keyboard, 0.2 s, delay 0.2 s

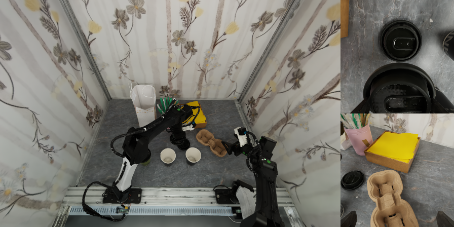R 342 693 380, -45 43 78, 87 1 49, 93. L 54 754 428, 7 100 2, 36 -1 -93, 70. Camera 883, 1 78 63, 100 -1 0

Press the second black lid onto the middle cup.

L> a13 r3 s23 x3
